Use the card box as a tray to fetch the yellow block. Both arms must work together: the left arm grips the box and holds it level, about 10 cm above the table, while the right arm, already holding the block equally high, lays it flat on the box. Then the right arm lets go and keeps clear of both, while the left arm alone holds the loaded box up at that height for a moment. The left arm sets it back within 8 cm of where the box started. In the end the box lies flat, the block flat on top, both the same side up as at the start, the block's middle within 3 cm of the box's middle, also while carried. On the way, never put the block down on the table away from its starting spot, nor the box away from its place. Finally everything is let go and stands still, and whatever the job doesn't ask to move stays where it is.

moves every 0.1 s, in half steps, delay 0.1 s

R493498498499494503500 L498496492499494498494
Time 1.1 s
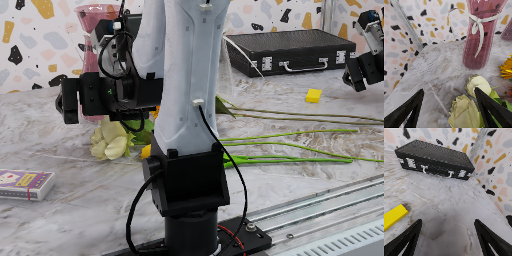C522 R595589560482544588593479530097 L456581479443533575582514555098

R488496495499486503500 L494492487499488496494
R476492491496472506500 L489486472498476494500
R467488490494462506500 L482478464499466492500
R457486484492454509500 L478478452499456490500
R447488479492446509500 L474482445498450486500
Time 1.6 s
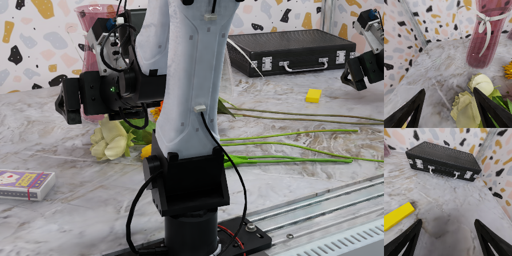C522 R593589559471546584590482541097 L455580476438536570577512562093

R440490477490442509500 L474498433497446484500
R438488478492440509500 L475512422495444485500
R436486479492438509500 L479524410495444485500
R437492474492438509500 L484528404498444486500
R441500473490440508500 L488528403501444489500
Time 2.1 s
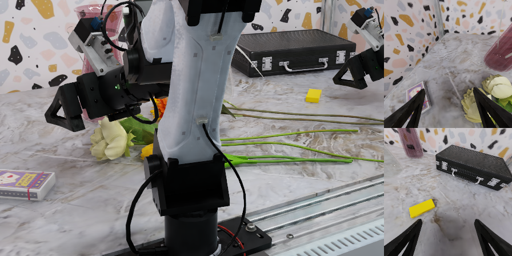C522 R585588556444548568573490567097 L452581464424543549557507582093

R448510470487444504500 L490532404501448491500
R460508475489454504500 L494534416499456492500
R468508479490460503500 L494536424498462494500
R473510481490464503500 L492530437499466496500
R476510485492468502500 L492528444499470496500
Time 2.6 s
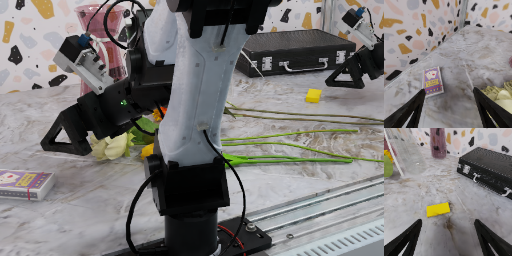C522 R577589553427550547552496585097 L451585452418548530535502593093

R481508487492472502500 L492524450497474499500
R484504488495476504500 L493522454497478499500
R489502491495482504500 L494516462496482499500
R489504491497484503500 L491516465496482499500
R490504495496486501500 L489516466494482502500
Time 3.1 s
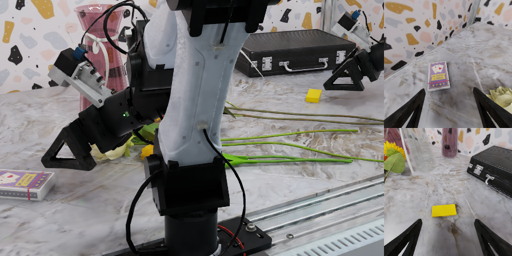C522 R575591551422551536541499591097 L451589447417550523526499596093

R491504497496484501500 L488516464494482502500
R491504497494484502500 L489516466494482502500
R492504496494486502500 L490512468496484501500
R494504494494490502500 L491508471497486503500
R496502493496492501500 L492504475495488504500
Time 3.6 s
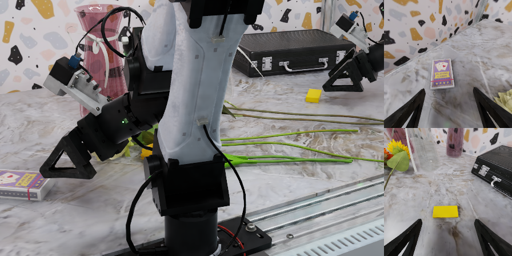C522 R574591551419551530535500594097 L450591445416552518521499598093

R496500495497494503500 L495502478495490504500
R495498497497494503500 L493502479495492504500
R496498499497496503500 L494500481495492504500
L494500481495492504500
L496500482495494504500
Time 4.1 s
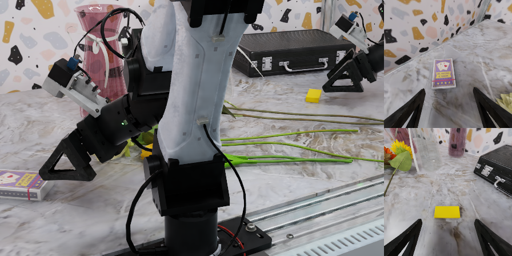C522 R573591551418551528532501595097 L450592444416551517519499598093

L498502486494496502500
L499502490
L498502494
hold
hold
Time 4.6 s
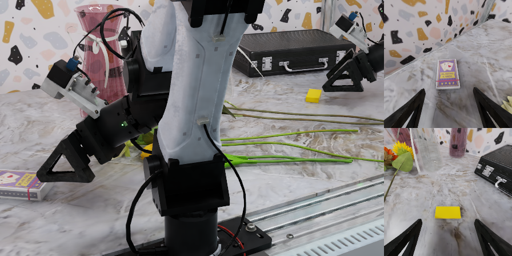C522 R573591551418551527532502595097 L449592442415551513516501599093

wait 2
R494508500 L494508502500500500500
R488516502 L488516502
R478524503 L480524502502498499500
R475524506 L478522509
R477516507 L483514520509504501500
